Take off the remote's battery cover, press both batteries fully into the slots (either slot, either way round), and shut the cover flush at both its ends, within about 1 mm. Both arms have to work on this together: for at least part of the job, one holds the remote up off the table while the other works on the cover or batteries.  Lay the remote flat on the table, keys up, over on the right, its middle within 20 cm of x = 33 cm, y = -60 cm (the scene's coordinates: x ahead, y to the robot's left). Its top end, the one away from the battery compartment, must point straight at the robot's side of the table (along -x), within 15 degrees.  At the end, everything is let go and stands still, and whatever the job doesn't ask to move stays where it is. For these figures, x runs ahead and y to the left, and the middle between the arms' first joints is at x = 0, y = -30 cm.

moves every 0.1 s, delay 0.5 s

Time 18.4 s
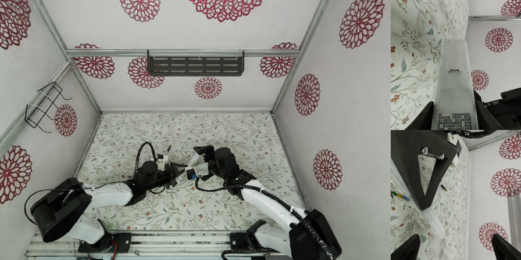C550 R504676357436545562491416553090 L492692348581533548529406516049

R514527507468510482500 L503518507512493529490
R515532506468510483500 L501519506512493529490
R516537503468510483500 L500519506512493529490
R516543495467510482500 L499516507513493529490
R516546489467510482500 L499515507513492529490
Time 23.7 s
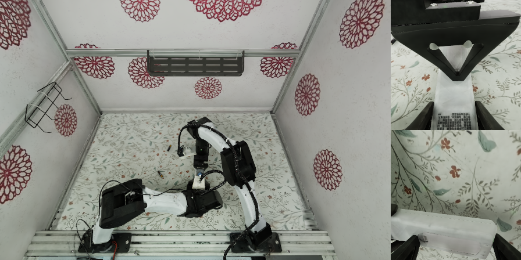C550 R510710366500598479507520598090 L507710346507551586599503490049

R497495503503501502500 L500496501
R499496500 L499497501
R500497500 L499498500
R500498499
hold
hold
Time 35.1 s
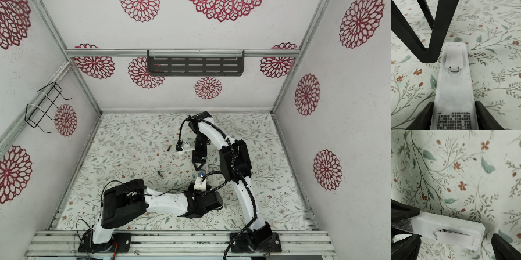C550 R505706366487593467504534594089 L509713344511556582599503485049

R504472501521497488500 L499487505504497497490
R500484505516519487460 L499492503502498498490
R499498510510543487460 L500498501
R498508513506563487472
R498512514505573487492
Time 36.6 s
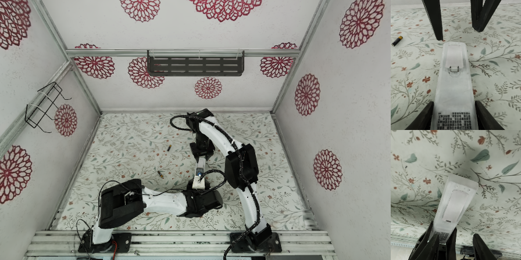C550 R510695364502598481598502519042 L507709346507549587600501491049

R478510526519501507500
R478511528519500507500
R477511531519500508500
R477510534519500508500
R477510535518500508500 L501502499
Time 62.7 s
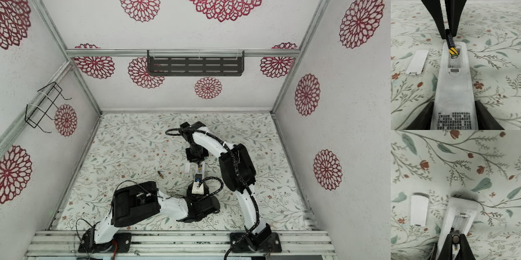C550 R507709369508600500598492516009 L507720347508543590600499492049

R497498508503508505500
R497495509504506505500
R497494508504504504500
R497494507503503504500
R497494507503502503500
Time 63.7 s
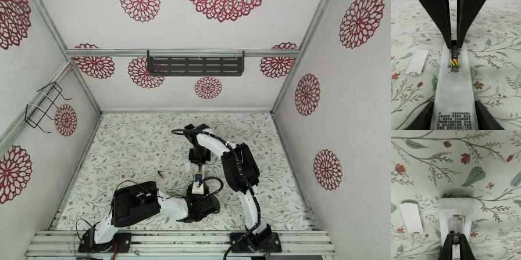C550 R509713368504600497600496494009 L507720347508543590600499492049

hold
R500502499
R501502499
R501502498
R501502498
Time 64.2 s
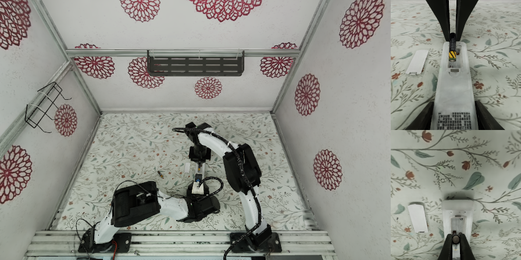C550 R508711370501600500600499492009 L507720347508543590600499492049

R500502499
hold
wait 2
R500503503497500500500
R500506505495500500500
R499508507493500500500
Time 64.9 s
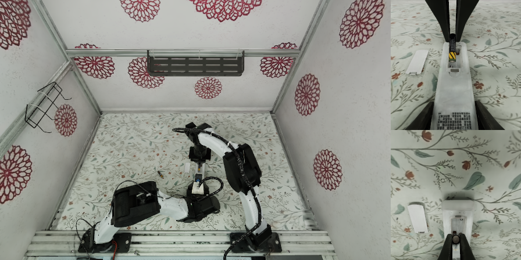C550 R508711370501600500600499492009 L507720347508543590600499492049

R500513507492500499500
R502517502492499498500
R503518498492498498500
R503516498494498499500
R502513500495498499500
R502511501496499499500
R501510501497499499500
R501510500497499499500
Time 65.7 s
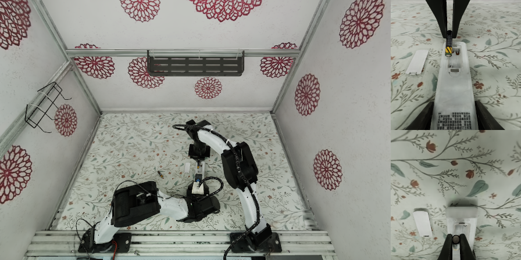C550 R507712373499600496600501491009 L507720347508543590600499492049

R501509500497499499500
R501509500497499498500
R501508500497499499500
R502505500
R501503500
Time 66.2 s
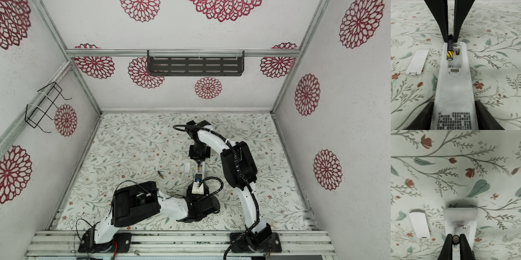C550 R507713372499600494600501491009 L507720347508543590600499492049

hold
hold
hold
hold
hold
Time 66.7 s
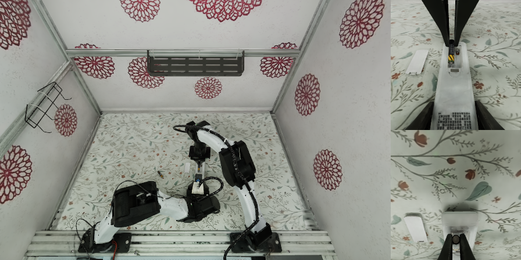C550 R508715372500600491600499492009 L507720347508543590600499492049

hold
R500500493497500499500
R501500487495500499500
R501500483494500498500
R501500485495500498500
R501501484494500498500
R503501482493501498500
R504501479492501497500
R504501477491501497500
R504501475490501497500
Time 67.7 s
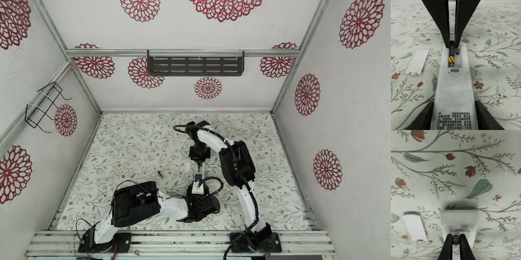C550 R508715371500599489600499492009 L507720347508543590600499492049

R504501475490501497500
R504501477491501497500
R503501478492500497500
R503501478492500497500
R503502479492501497500
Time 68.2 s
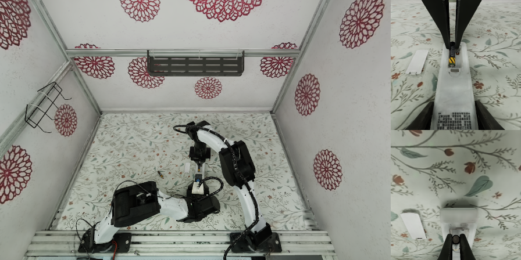C550 R508715370500599488600499492009 L507720347508543590600499492049

R503502479492501497500
R503501479492500497500
R503501479492500497500
R502502482493500498500
R502502484494500498500 L500499502
R502502484494500498500 L500499503
R501501484494500498500 L500499503
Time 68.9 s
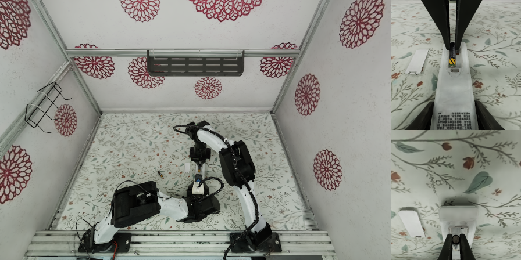C550 R508715369500599486600499492009 L507720346508543590600499491049

R501500491496500499500 L500499503
R500499495498499500500 L500499503
R500498499499499500500 L500499503
R499498502500499500500 L500499503
R499497505501499501500 L500499503
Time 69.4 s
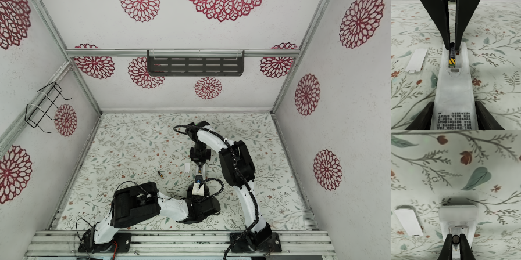C550 R509715368501599485600498491009 L507721346509543590600499491049

R499496508502499501500 L500499503
R499496508 L500499503
R498496508 L500499503
R498497508 L500499503
R499500508503499501500 L500499503
R498503515506499502500 L500499503
R498504519508500502500 L500499503
R499504520508500502500 L500499502
R498502521508500502500 L500499502
R498502522509499502500 L500499502
R497502522509499503500
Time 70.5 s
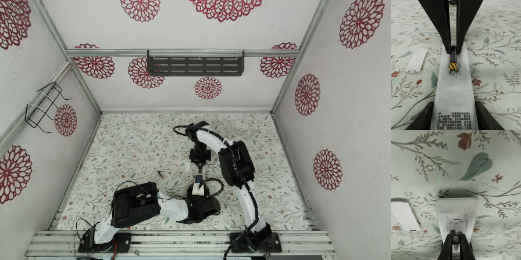C550 R509715366502598480600496491009 L507721346509543590600499491049

R498502522509499502500
R497501519508499502500
R498501516506499502500
R498500514505499501500
R499500513505500501500
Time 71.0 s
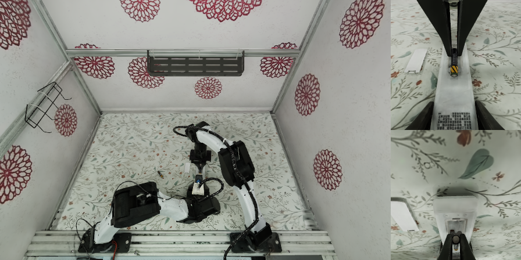C550 R509715365502598479600496491009 L507721346509543590600499491049

R499500513505500501500
R499501511504501501500
R499501509504501501500 L501500498
R498500504 L501500498
R498501503 L501500498
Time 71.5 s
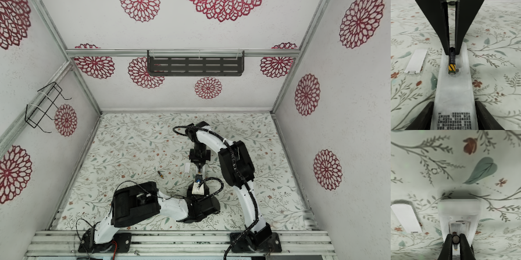C550 R508715367501598482600498493009 L507721346509544590600499491049

R498501503 L501500498
R499497509508500500500 L501499498
R499493515514500500500
R499494515514500500500
R499494515513500500500
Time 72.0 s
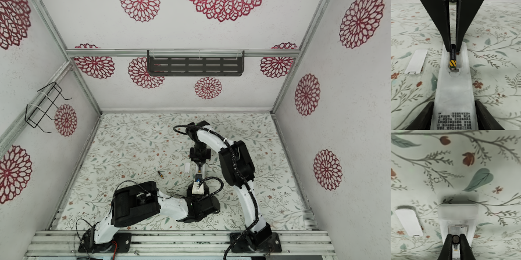C550 R509715369501599484600498492009 L507721347509544590600499491049

R499498514510500499500
R500500508507500500500
R502502498
R502501491
R502501491
R502501491
R502501491
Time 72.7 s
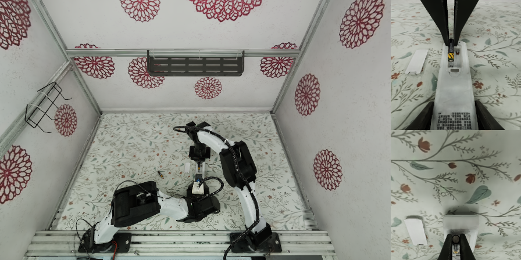C550 R508716374500600497600500493009 L507721347508544590600499491049

R502501491
R502501491
R502501491
R502501491
R502501491
R502502484496501499500
R502502478495501498500
R503503474494501498500
R504503475494501498500
R505504472492501497500
R505504469491500496500
R505504466490500496500
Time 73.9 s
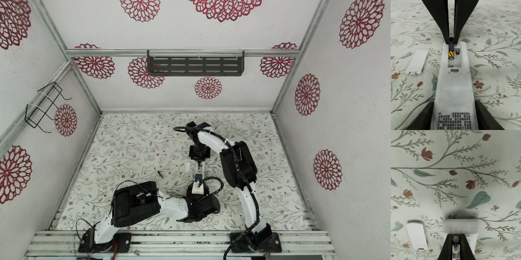C550 R508716375500600499600500493009 L507721347508544590600499492049

R505505463489500496500
R505505461488500496500
R505505461487500496500
R506504463487500496500
R506504465487500497500
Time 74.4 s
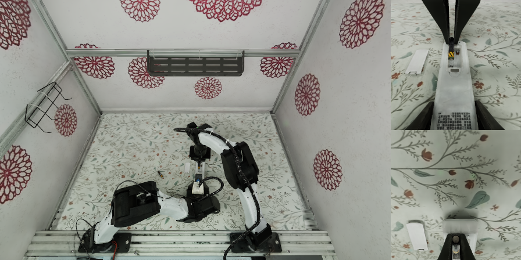C550 R508716375499600502600501492009 L507721347508544590600499492049

R506504465487500497500
R506504465487499497500
R506503465487499497500
R506503465487499497500
R506503465487499497500
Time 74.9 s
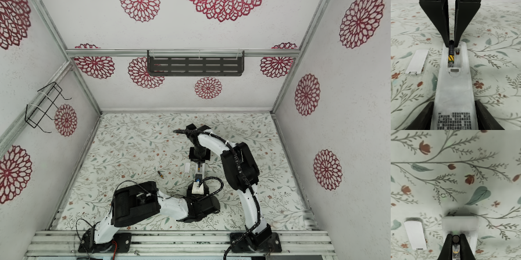C550 R508716373500600502600500492009 L507721347508544590600499492049

R506503465487499497500
R505503463487499497500
R504503461487499496500
R504502460487499496500
R504501459487499496500
R504501460487499497500
R504502460487499497500
R504502462487499497500
R504502462486499497500
R504502462486499497500
R504502462486499497500
R504501463487499497500
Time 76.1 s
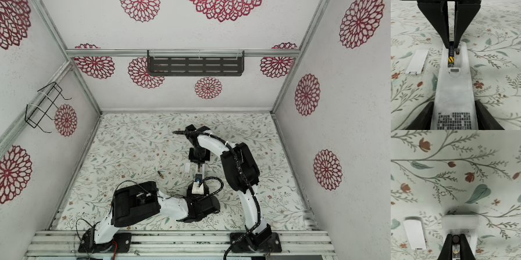C550 R508716372501600503600499492009 L507721347508544590600499492049

R504500467487499497500
R504500470488500498500
R505500472488500498500
R504500472488500498500
R504500473488499498500 L500500502
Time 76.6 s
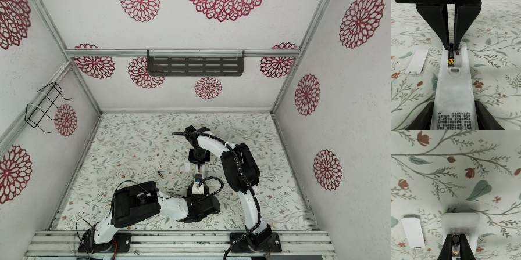C550 R508717371502600503600499492010 L507721347508544590600499492049

R504500473488499498500 L500500502
R505505473485499498500 L500500502
R506510473482500498500 L500500502
R505509474482500498500 L500500503
R505509474482500499500 L499500503
R505509473483499499500 L500500502
R505509473484499499500
R505509473484499499507
R505509474484499499507
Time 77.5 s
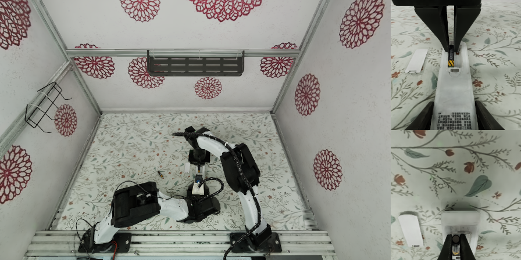C550 R508717370502600501600498492010 L507721346508544590600499491049

R505509474484499499505
R507509484489499497500
R508509490493499496500
R509509493495500496500
R508501499500500497500
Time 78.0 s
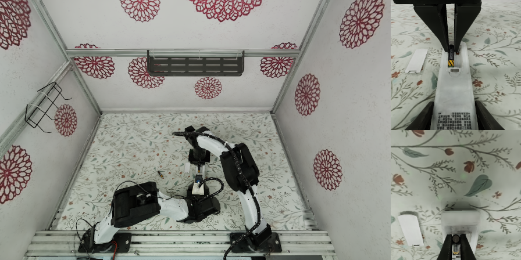C550 R508717368501600498600498492013 L507721346508544590600499491049

R507493506505500497500
R506486513510500497500
R504478518515500498500
R504479518515500498500
R504479519514500499500
